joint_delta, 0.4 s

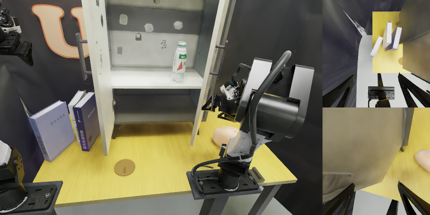R joints -35 59 35 -40 -44 -17, 244 -338 310, 66 39 -65, 6 -88 -47, 91. L joints 12 77 98 -84 5 11, 275 357 490, 46 1 -89, 1 -100 -1, 92. Camera -321 -18 683, 84 -15 -52, -14 -99 7

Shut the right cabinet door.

R731418422705679822501
